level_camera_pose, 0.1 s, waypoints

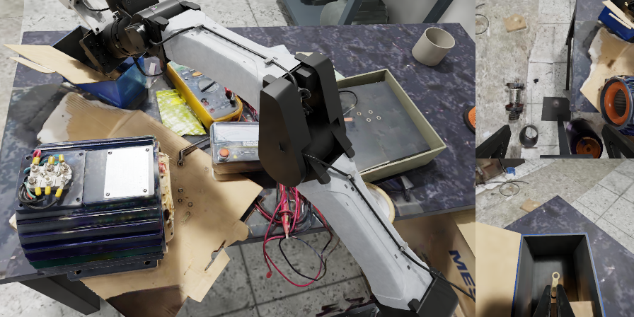R -215 468 507, -67 63 40, 51 -1 86, 7. L -386 252 145, -12 89 45, 97 0 25, 95. Camera 555, 11 85 52, 99 -13 0
R446617377433563540551499586007 L403563286488589545597500525095

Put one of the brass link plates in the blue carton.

R446619377432563538549500587021
